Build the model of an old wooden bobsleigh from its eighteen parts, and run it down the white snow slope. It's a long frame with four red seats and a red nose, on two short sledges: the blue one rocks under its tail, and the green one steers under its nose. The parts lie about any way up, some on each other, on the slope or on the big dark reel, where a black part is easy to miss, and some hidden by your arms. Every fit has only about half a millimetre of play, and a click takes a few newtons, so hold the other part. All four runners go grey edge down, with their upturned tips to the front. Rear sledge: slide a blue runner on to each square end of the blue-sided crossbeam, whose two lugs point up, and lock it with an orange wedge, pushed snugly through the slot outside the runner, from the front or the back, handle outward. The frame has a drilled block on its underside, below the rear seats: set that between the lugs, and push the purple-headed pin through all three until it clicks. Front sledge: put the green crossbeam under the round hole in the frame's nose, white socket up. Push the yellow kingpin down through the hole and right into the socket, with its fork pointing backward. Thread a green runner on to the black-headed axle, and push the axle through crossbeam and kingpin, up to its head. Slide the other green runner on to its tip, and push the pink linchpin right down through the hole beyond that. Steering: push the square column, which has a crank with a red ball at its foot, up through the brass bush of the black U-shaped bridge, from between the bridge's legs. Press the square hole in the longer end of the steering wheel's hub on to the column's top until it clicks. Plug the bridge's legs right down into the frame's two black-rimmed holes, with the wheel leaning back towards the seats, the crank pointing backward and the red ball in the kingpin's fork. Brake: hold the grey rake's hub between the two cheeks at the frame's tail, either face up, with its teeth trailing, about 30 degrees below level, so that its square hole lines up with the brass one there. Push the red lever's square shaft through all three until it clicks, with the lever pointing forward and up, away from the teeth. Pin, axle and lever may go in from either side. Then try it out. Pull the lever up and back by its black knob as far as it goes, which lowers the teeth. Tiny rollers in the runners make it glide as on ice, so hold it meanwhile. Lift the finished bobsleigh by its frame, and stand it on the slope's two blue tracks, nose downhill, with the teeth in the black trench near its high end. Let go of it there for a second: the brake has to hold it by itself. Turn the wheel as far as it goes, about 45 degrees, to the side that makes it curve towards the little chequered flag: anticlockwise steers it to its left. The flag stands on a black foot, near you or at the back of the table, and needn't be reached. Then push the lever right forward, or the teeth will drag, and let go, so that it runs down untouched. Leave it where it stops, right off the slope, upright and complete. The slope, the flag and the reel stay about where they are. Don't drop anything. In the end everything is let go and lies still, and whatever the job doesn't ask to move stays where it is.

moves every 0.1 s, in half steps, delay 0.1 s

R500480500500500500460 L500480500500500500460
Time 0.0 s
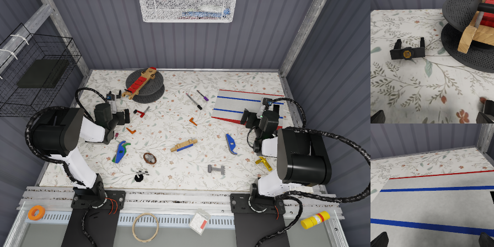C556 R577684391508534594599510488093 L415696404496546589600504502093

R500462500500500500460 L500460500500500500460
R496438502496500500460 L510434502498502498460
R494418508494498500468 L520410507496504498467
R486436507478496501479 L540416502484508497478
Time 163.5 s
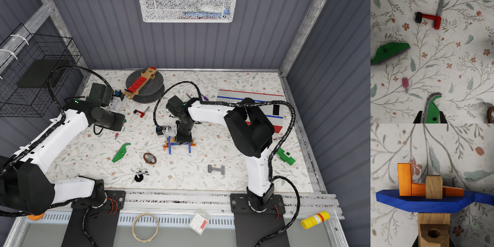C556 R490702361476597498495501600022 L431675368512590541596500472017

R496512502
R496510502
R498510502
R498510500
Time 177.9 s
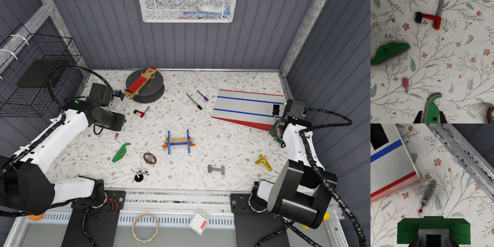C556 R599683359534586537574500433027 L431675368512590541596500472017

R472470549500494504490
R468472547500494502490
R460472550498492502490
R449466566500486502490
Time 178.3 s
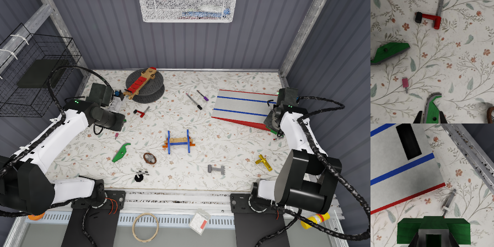C556 R593679368531586540579500439027 L431675368512590541596500472017

R466472552500492502490
R464476546500494502490
R454478546498492502490
R439474561500488502490
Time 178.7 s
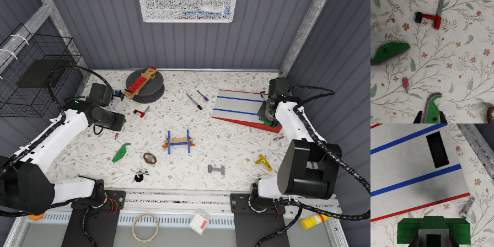C556 R588676376528586542583500445027 L431675368512590541596500472017

R456478546500492504490
R456482542500494502490
R448484542500492502490
R430484553500488502490
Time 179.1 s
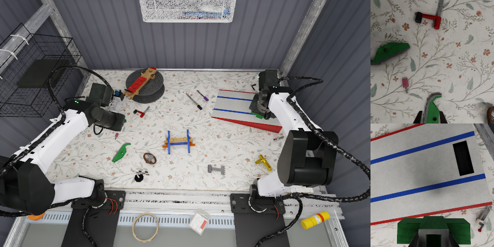C556 R579674384524587544588500452027 L431675368512590541596500472017

R448486540500492502490
R450488536500494502490
R444488537500494502490
R426488545500490502490
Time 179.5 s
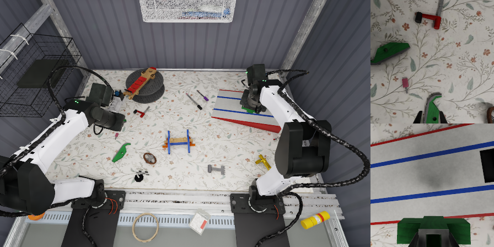C556 R569673391520587546591500459027 L431675368512590541596500472017

R444490535500494502490
R445494529500494502490
R441494529500494502490
R422494538500490502490
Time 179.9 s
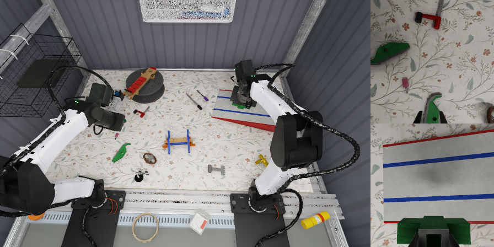C556 R560672396517587547594500466027 L431675368512590541596500472017

R439496529500494502490
R439498523500494502490
R437500521500494502490
R417500528500490502490
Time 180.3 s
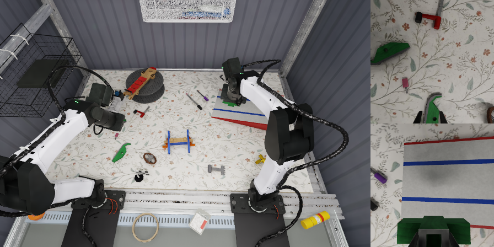C556 R549673400513587548596501472028 L431675368512590541596500472017

R437500523500494502490
R439502517500496500490
R435504515500496500490
R415504518500492500490
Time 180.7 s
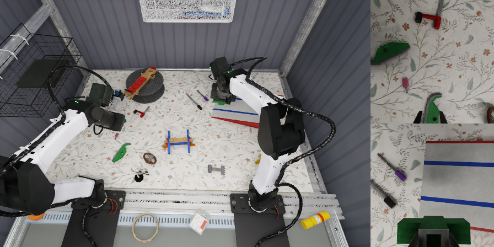C556 R538674404510587549598501479028 L431675368512590541596500472017

R435504513500494502490
R438508509498494502490
R436508507500496502490
R416510510500492502490
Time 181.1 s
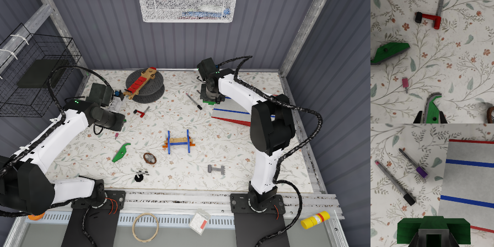C556 R527676405507587549599500485028 L431675368512590541596500472017

R430510505500494502490
R432510503500494502490
R432510503500496502490
R416512504502494502490
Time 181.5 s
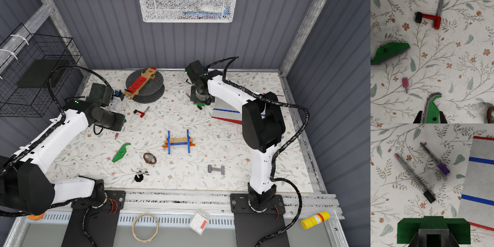C556 R516678405504587549600500492028 L431675368512590541596500472017

R432512499
R434516495500494500490
R434516497500494502490
R424518499502494502490
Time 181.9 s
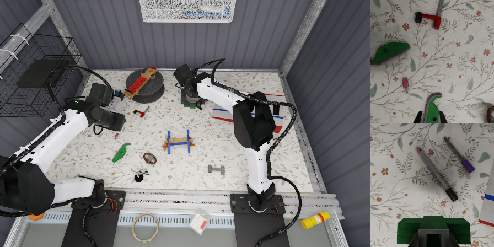C556 R505681404501587549600500498028 L431675368512590541596500472017

R420524492502492502490
R428524491502494502490
R440520497
R456510506504502504490
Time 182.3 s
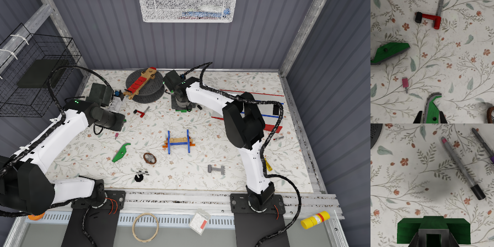C556 R495685402499588548600499504028 L431675368512590541596500472017

R466510508504502504490
R474512507504502504490
R476514507504502504490
R478518505
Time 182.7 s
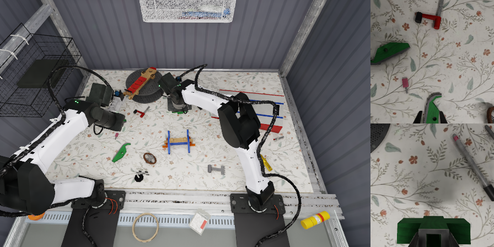C556 R491688401497587549600500506028 L431675368512590541596500472017

R480522501
R484526501
R490530498
R494534498
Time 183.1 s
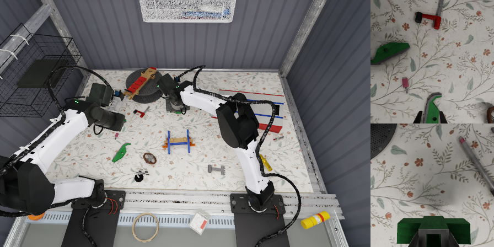C556 R489689402496586550600501506028 L431675368512590541596500472017

R496530498
R494524498
R494518498
R494516498
